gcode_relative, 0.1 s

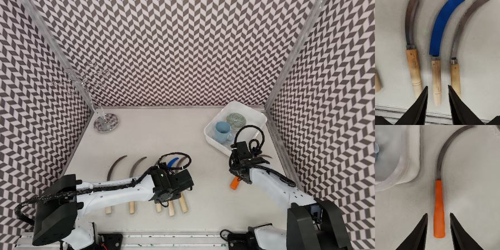R 271 -304 61, 33 -23 -92, -59 -80 -1, 38. L 179 31 63, 26 3 -97, 22 -98 3, 38. Camera -42 -57 798, 63 1 -78, 0 -100 -1

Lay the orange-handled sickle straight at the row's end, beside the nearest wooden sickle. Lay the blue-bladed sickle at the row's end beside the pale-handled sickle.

T1 G91 G1 X0.0 Y0.0 Z0.0 A0.0 B0.0 C0.0 S39.1
T2 G91 G1 X0.0 Y0.0 Z0.0 A-0.1 B0.2 C-0.1 S38.5
